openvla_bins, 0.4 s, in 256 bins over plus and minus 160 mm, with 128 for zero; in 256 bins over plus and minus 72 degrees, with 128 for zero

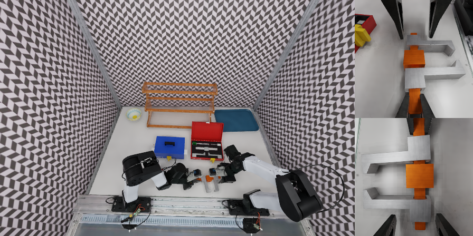R 244 350 853, -39 64 66, -12 -75 66, 53. L 120 364 855, 86 24 45, 12 76 -64, 14. Camera 908, -1 -64 -77

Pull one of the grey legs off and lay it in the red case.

128 128 128 128 128 128 146 128 128 128 128 128 128 1
